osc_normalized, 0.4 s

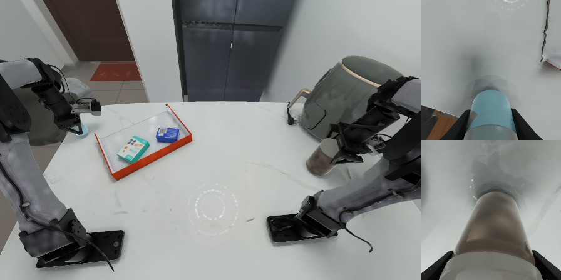R 206 -468 104, 3 10 -99, -96 28 -1, 85. L 417 456 41, 0 0 -100, -92 -40 0, 45. Camera -65 -4 568, 59 -9 -80, -9 -99 4

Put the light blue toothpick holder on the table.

[0.004, 0.002, 0.004, 0.002, 0.004, -0.001, -0.76, 0.001, -0.001, 0.004, 0.000, 0.000, 0.000, 0.12]
